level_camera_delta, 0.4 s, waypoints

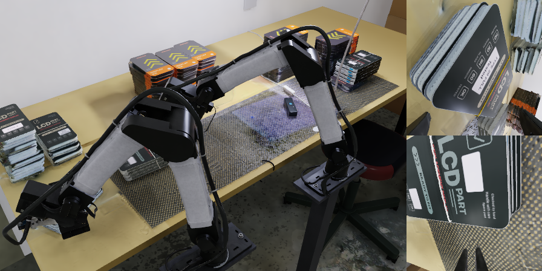R -100 738 878, -45 89 -5, 83 44 35, 6. L -342 747 679, -31 64 70, -27 -77 58, 91. Camera 816, 0 61 79, 100 1 0

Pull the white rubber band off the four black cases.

R502494484485558504494 L504516488494497496501
